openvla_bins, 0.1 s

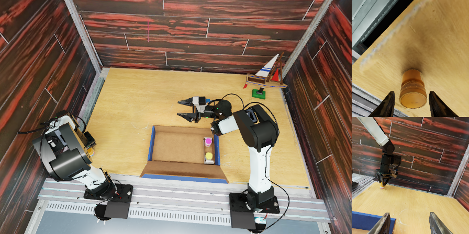R 18 -39 841, -99 -11 -12, 6 -94 34, 52. L -411 161 897, 0 57 82, 72 -57 39, 45. Camera 883, 1 -55 -84

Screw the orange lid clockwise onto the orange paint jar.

128 128 128 128 128 128 147 128 129 130 128 128 128 129
